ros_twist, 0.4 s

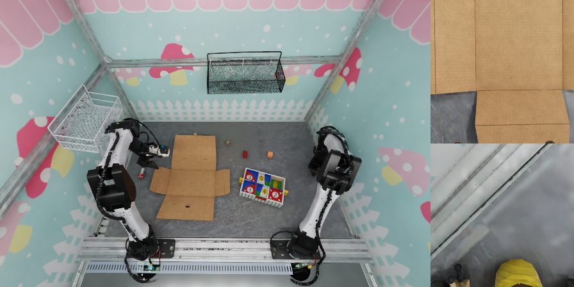R 381 -523 14, -17 -19 -97, -74 67 -1, 87. L 341 306 152, -2 -42 -91, -100 5 -1, 57. Camera -89 23 881, 59 1 -80, 1 -100 -1

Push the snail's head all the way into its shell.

right_twist: {linear: {x: -0.001, y: 0.000, z: 0.000}, angular: {x: 0.00, y: 0.00, z: 0.00}}
right_gripper: {position: 0.088}
left_twist: {linear: {x: 0.000, y: 0.000, z: 0.000}, angular: {x: 0.00, y: 0.00, z: 0.00}}
left_gripper: {position: 0.056}
